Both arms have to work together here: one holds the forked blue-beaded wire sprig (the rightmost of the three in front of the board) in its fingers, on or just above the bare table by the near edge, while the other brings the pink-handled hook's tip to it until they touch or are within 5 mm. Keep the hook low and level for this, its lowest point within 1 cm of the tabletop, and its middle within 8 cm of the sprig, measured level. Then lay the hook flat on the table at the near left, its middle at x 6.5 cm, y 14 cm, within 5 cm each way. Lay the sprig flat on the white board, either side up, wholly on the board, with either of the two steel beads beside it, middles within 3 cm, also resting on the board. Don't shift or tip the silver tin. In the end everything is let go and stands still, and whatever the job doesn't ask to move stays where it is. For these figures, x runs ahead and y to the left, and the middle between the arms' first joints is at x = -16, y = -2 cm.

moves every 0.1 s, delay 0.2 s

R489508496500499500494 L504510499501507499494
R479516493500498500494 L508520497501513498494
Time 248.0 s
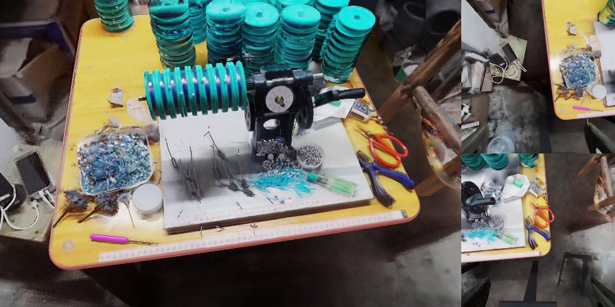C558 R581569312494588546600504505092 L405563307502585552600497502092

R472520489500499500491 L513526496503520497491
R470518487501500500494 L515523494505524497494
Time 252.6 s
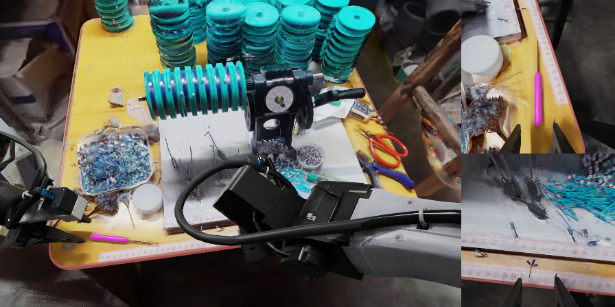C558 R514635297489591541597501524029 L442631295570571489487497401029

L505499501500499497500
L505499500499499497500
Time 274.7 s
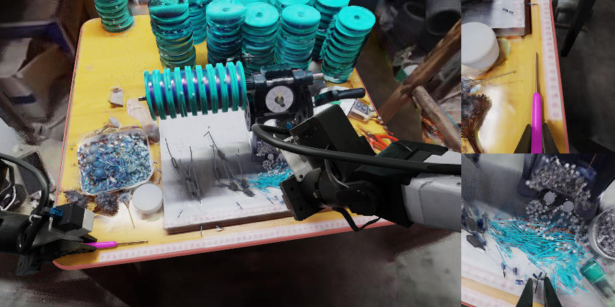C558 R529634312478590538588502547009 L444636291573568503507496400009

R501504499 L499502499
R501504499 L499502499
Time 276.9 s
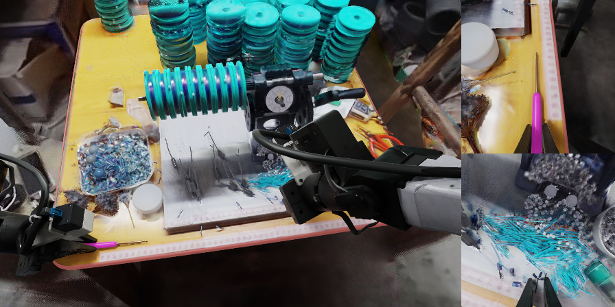C558 R529635312478590538588502547014 L444636291573568502507495400016

R505506496 L499500502
R505506496 L499500502
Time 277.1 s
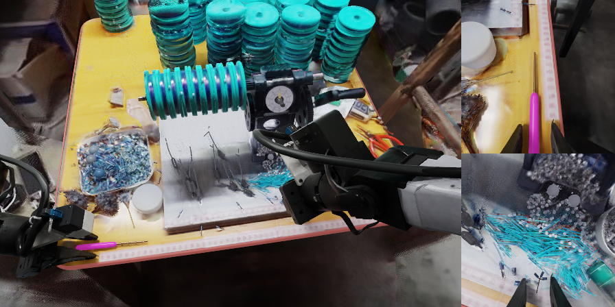C558 R529635312477590538588503548021 L444636290573568502507495400026

R505506496
R502493501501501500500 L496490507504500501500
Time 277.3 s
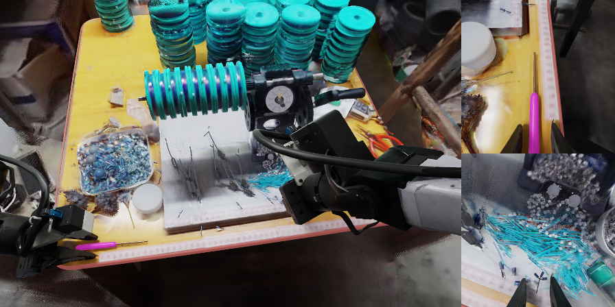C558 R529635312477590538588503548021 L444636290573568502507495400026

R499480505503501502500 L493481513507500502500
R500471503503501502500 L486471513507500502500
R498462504505500503500 L481462515508500501500
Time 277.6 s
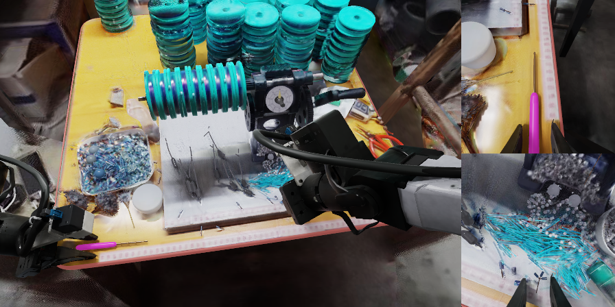C558 R530635311478590536588502548021 L444636289572570501507494400026

R496459506507500504509 L481462516510500499505
R494461507507500504509 L484467515511501498505
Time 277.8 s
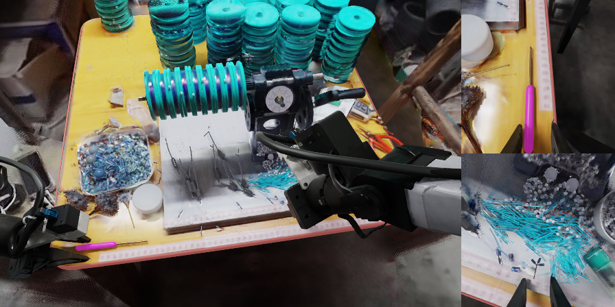C558 R532634308480592534588502548021 L440633289570571500509491401026

R495468505505500504505 L487473512510502497500
R495473506505500504500 L490475512509502498500
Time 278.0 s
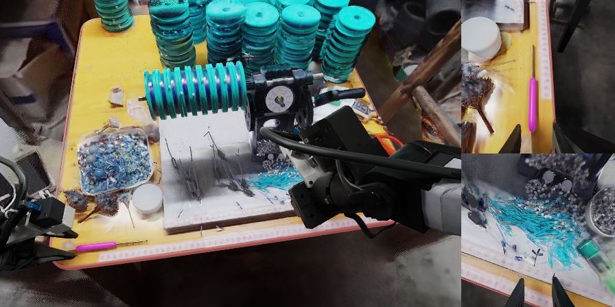C558 R532630308479591535588502548029 L437629289570571501509492401030

R494474507506500504500 L491477513509502498500
R493476509506500504500 L495481514509501498500
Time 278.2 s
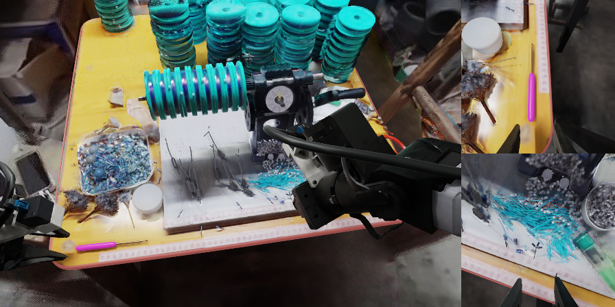C558 R533628306479592534588502548029 L435627288570571500508492401030

R494478507505500503505 L496483513509500497505
R495480505504500503505 L496483511507500497505
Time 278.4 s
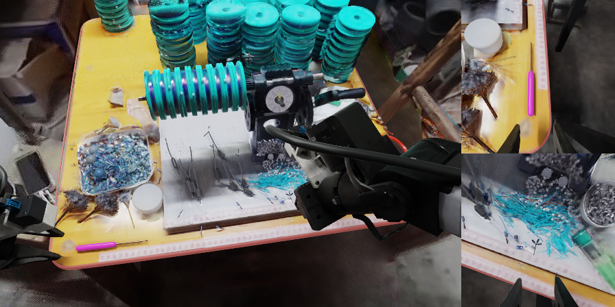C558 R533628306479592534588502548029 L434626288570571500507493401030

R495480504504500503500 L495482510506500497500
R495480504504500503500 L495483511506500497500
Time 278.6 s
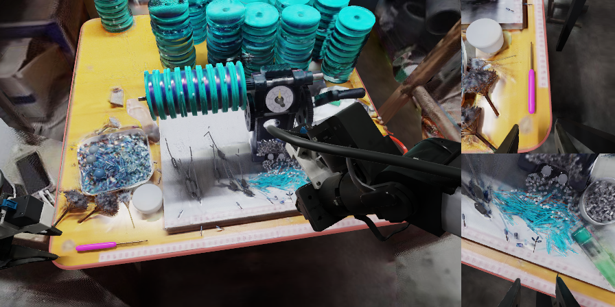C558 R534628305480592533588502548034 L434626288571571499507492401035

R495481505504500503500 L496484512506500497500
R493482507505500503500 L497486512506499497500
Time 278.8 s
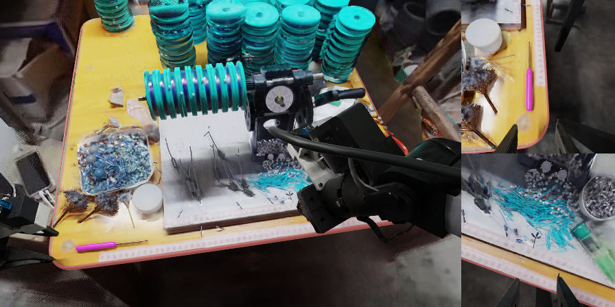C558 R535627304481593532588502548034 L433625287571571499507492401035

R492482509506500503500 L498488513506499497500
R492482509505500503500 L500488513506499497500
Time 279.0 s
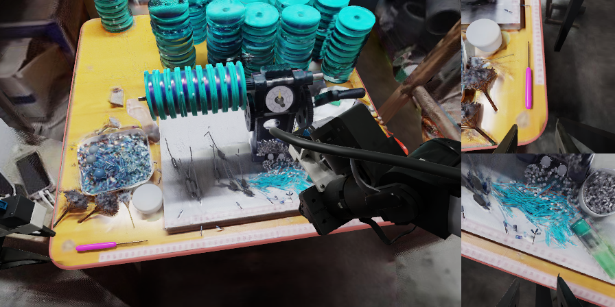C558 R535627304481593532588502548034 L432624287571571499507492401035

R493482509505501504500 L500488513505499497500
R492482509505501504500 L500488513505499497500
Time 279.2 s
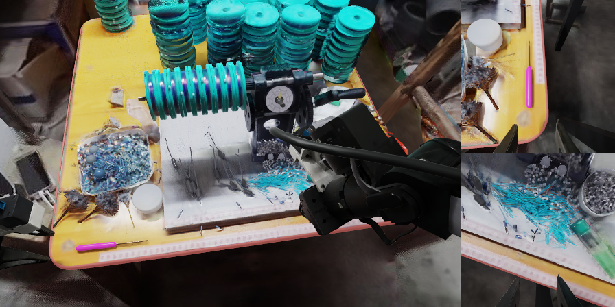C558 R535627304481593532588502548034 L432624287571571499507492401035

R492482509506500504500 L500488513505499497500
R492482509505500504500 L501489512505499497500
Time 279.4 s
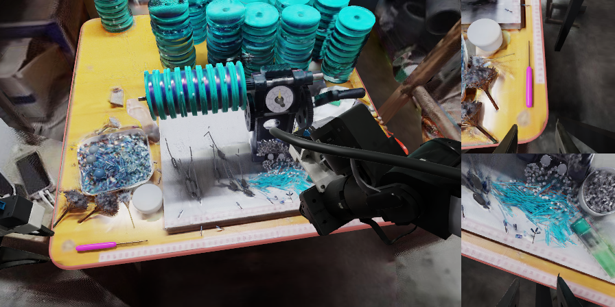C558 R535627303481593532588502548034 L432624287570571499507492401035

R492483509505501504500 L501489512505499496500
R492483509505500503500 L501489512505499496500
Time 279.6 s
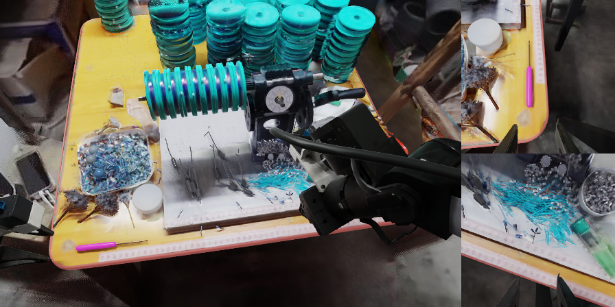C558 R535627304481593532588502548034 L432624287570571499507492401035

R492483509505500503500 L501489513505499496500
R492483509505501504500 L501489513505499496500
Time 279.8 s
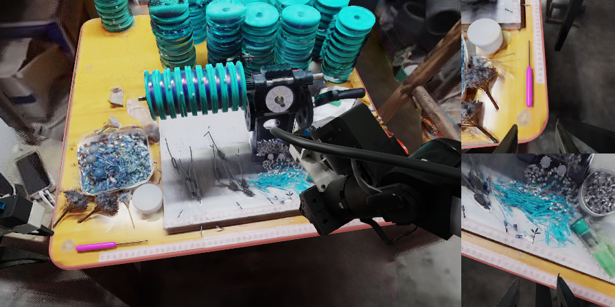C558 R535627304481593532588502548034 L432624287570571499506492400035

R492483509505501504500 L501488513505498497500
R492483509505501504500 L501488513506498497500
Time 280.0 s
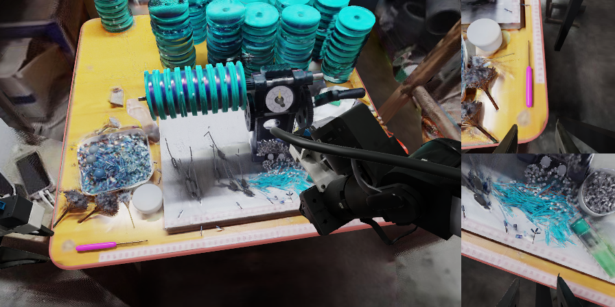C558 R535627304481593532588502548034 L432624287570571499506492401035

R492483509505500504500 L501488513506498497500
R492483509505500503500 L501488513506499497500
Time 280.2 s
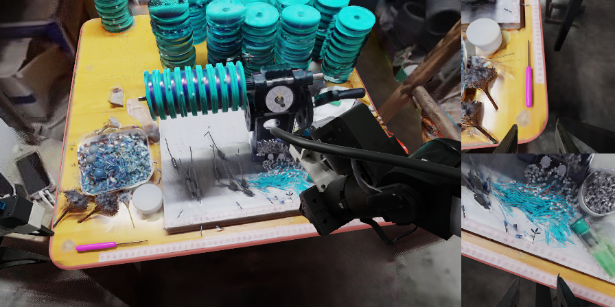C558 R535627304481593532588502548034 L432624287570571499506492401035

R493485509505501503500 L501488513506499497500
R494486508504501503500 L501488513506499497500
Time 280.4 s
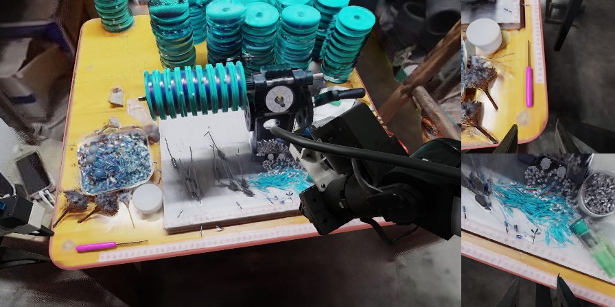C558 R535626304480592533588502548034 L432624287570571499506492401035

R494487508504501503500 L501488513506498497500
R494487508504501503500 L501488513506498497500
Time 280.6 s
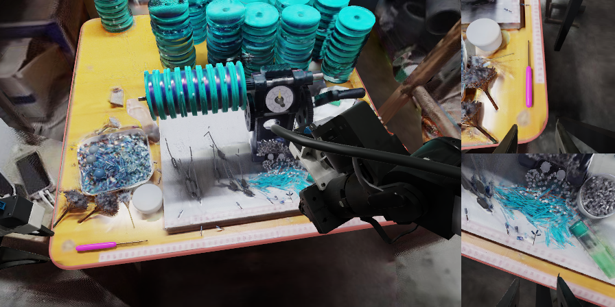C558 R535626304480592533588502548034 L432624287570571499506492401035

R494487508504501503500 L501489511505499496500
R494487508504501503500 L501489511505499496500
